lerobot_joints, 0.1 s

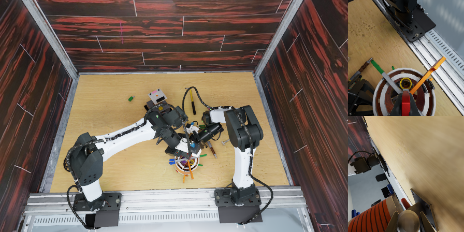R joints 15 121 65 -64 -61 -17, 218 -96 45, -46 78 -43, -4 -50 -87, 26. L joints -55 105 86 -52 41 64, 144 -85 166, -40 -57 -72, -82 57 0, 8. Camera -108 -8 936, 50 -3 -86, -3 -100 1
{"right_j1.pos": 15.3, "right_j2.pos": 121.2, "right_j3.pos": 65.1, "right_j4.pos": -63.6, "right_j5.pos": -60.9, "right_j6.pos": -16.7, "right_grip.pos": 28, "left_j1.pos": -54.6, "left_j2.pos": 104.8, "left_j3.pos": 85.7, "left_j4.pos": -52.4, "left_j5.pos": 40.6, "left_j6.pos": 63.6, "left_grip.pos": 8}

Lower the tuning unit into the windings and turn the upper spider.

{"right_j1.pos": 15.2, "right_j2.pos": 121.1, "right_j3.pos": 65.1, "right_j4.pos": -63.0, "right_j5.pos": -60.3, "right_j6.pos": -16.4, "right_grip.pos": 0, "left_j1.pos": -54.7, "left_j2.pos": 102.8, "left_j3.pos": 84.9, "left_j4.pos": -51.3, "left_j5.pos": 39.1, "left_j6.pos": 62.1, "left_grip.pos": 0}
